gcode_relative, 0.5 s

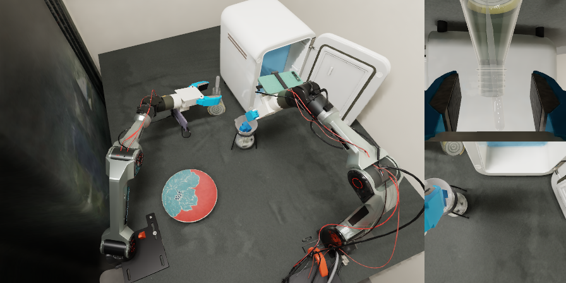R 424 -120 204, 41 27 -87, 40 -91 -10, 28. L 621 28 131, 51 -79 -34, 84 54 1, 86. Camera -173 50 962, 54 -1 -84, -4 -100 -2

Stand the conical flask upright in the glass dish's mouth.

T1 G91 G1 X29.1 Y-79.7 Z12.3 A23.2 B13.7 C-16.9 S28.2
T2 G91 G1 X4.9 Y-10.6 Z-5.4 A0.0 B0.2 C-0.1 S77.5
